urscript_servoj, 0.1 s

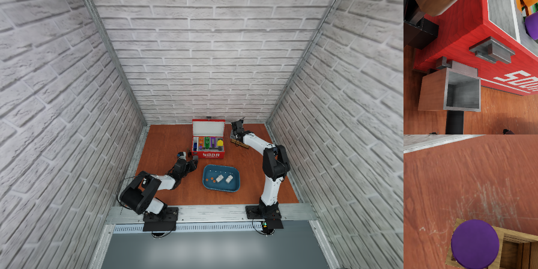R joints 17 113 85 -23 24 26, 509 -222 123, 66 -22 -71, -31 -95 1, 52. L joints -30 84 18 37 4 -50, 304 112 68, 71 -50 -50, -2 -72 69, 44. Camera -124 69 906, 63 -1 -77, -2 -100 0
servoj([0.2947, 1.9650, 1.4806, -0.3992, 0.4254, 0.4460]) # right
rq_move(113) # right
servoj([-0.5187, 1.4691, 0.3171, 0.6392, 0.0707, -0.8718]) # left
rq_move(136) # left

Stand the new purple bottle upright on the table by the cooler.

servoj([0.2648, 2.0609, 1.5307, -0.3303, 0.4050, 0.4204]) # right
rq_move(112) # right
servoj([-0.5071, 1.1963, 0.2668, 0.3951, 0.0770, -0.8620]) # left
rq_move(135) # left
